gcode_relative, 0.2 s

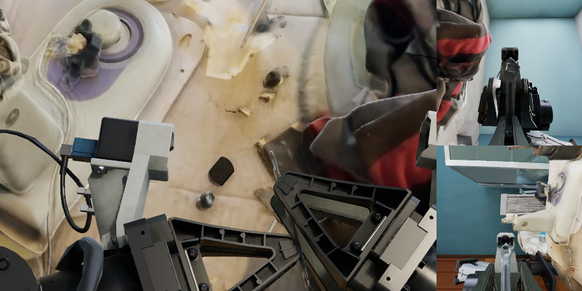R 274 -20 189, 24 97 0, 1 -1 -100, 29. L 235 -25 190, 65 -76 -3, 2 -3 100, 9. Camera 62 -56 808, 34 14 -93, 39 -92 0

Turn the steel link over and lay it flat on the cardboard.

T1 G91 G1 X0.0 Y0.0 Z0.0 A-0.2 B-0.1 C-0.3 S24.6
T2 G91 G1 X0.0 Y0.0 Z0.0 A0.0 B0.0 C0.0 S4.4
